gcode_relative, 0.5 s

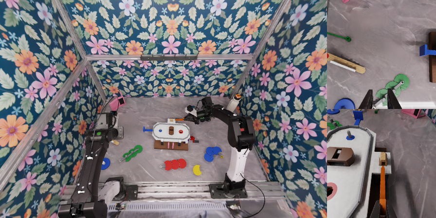R 425 -98 112, 7 86 -50, 100 -7 2, 6. L 269 315 213, 57 0 -82, 1 -100 1, 20. Camera -119 62 883, 64 -1 -77, -1 -100 0

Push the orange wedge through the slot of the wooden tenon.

T1 G91 G1 X0.9 Y4.5 Z-3.5 A0.1 B0.0 C0.1 S0.0
T2 G91 G1 X0.0 Y0.0 Z0.0 A0.0 B0.0 C0.0 S20.5
